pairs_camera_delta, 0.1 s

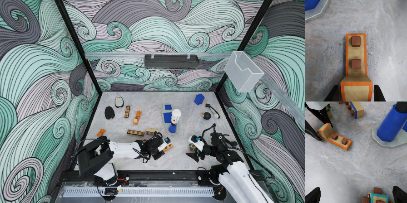R 241 291 788, -66 12 74, 51 -65 56, 95. L 56 330 832, 49 32 81, 51 65 -56, 47. Camera 869, 0 -66 -75

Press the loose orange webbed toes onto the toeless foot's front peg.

R: position x=+0 y=+0 z=+0 | L: position x=-13 y=-20 z=-28 rotation rx=+0.5 ry=+0.1 rz=-0.7 grip=+1
